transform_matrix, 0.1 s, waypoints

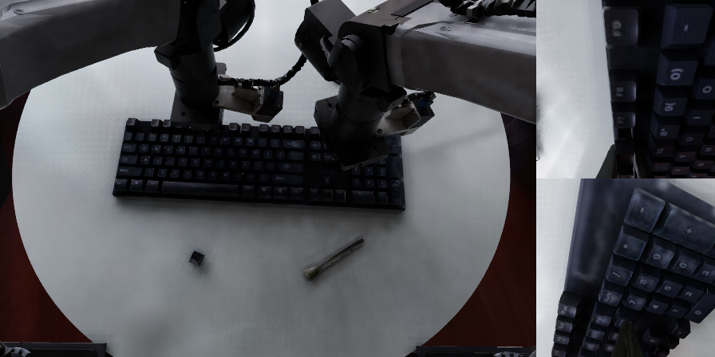R 301 -114 42, -1 0 -100, -95 -32 1, 0. L 359 89 33, -1 2 -100, -100 6 1, 16. Camera 59 -8 549, 38 0 -93, 1 -100 0
right matrix: 0.317 -0.948 -0.011 0.301 -0.948 -0.317 -0.002 -0.114 -0.002 0.011 -1.000 0.042; gripper: 0.000
left matrix: -0.055 -0.998 -0.009 0.359 -0.998 0.055 0.018 0.089 -0.017 0.010 -1.000 0.033; gripper: 0.016

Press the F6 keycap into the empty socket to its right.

right matrix: 0.311 -0.950 -0.013 0.302 -0.950 -0.311 -0.005 -0.112 0.000 0.014 -1.000 0.016
left matrix: -0.042 -0.999 -0.010 0.359 -0.999 0.042 0.010 0.088 -0.009 0.011 -1.000 0.047; gripper: 0.000
